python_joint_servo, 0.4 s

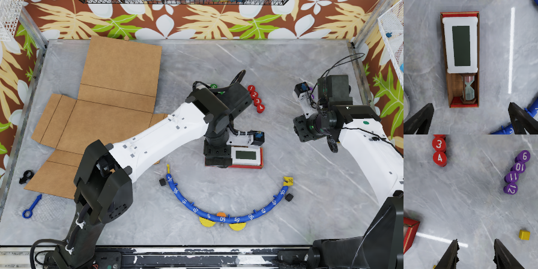R joints 1 88 63 -42 -1 -18, 355 -296 111, 38 2 -92, 31 -94 11, 44. L joints -49 127 114 -68 9 45, 288 -66 101, -2 -22 -97, -100 8 1, 84. Camera -4 -2 854, 41 -1 -91, -1 -100 0
right.servo_j([0.020, 1.529, 1.099, -0.726, -0.009, -0.318])
right.gripper.move(0.044)
left.servo_j([-0.848, 2.215, 1.991, -1.189, 0.157, 0.778])
left.gripper.move(0.084)

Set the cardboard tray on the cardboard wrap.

right.servo_j([-0.072, 1.494, 1.083, -0.627, -0.114, -0.281])
right.gripper.move(0.045)
left.servo_j([-0.885, 2.378, 2.182, -1.233, 0.114, 0.724])
left.gripper.move(0.085)
